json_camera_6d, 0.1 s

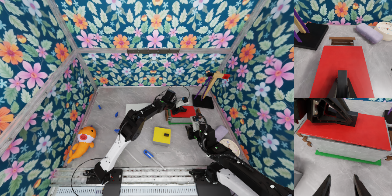R 290 197 742, -17 -26 95, 98 -16 13, 36. L 274 89 806, 89 30 35, 0 76 -65, 14. Camera 804, 0 -63 -77
{"right": {"position": [0.290, 0.197, 0.742], "rotation": [-0.119, -0.952, -0.283, 0.978, -0.162, 0.133], "gripper": 0.036}, "left": {"position": [0.274, 0.089, 0.806], "rotation": [0.463, -0.574, -0.675, -0.003, 0.761, -0.649], "gripper": 0.014}}

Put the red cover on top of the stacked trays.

{"right": {"position": [0.290, 0.197, 0.742], "rotation": [-0.120, -0.952, -0.282, 0.978, -0.163, 0.132], "gripper": 0.037}, "left": {"position": [0.280, 0.080, 0.800], "rotation": [0.434, -0.561, -0.705, -0.003, 0.782, -0.624], "gripper": 0.000}}
